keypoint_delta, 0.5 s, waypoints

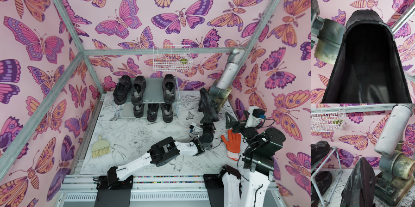R 386 517 364, -11 4 99, 99 3 11, 92. L 332 701 463, 24 -16 96, -52 -85 -1, 68. Camera 868, -1 77 64, 100 1 0

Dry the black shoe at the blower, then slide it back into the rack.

R500500500495500500504500501 L395377482530548503410488512
